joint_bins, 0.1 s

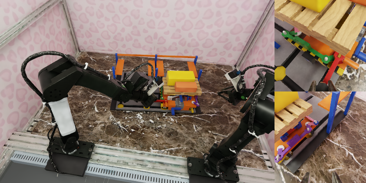R joints -35 91 59 -44 -54 -74, 330 -362 139, 56 59 -58, 72 -69 0, 30. L joints -50 94 49 9 0 1, 282 -38 95, 48 -59 -64, -78 -63 -1, 17. Camera -278 -32 746, 67 10 -74, 15 -99 0

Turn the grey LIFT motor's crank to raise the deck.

128 128 128 128 128 128 82 126 128 127 128 127 127 32
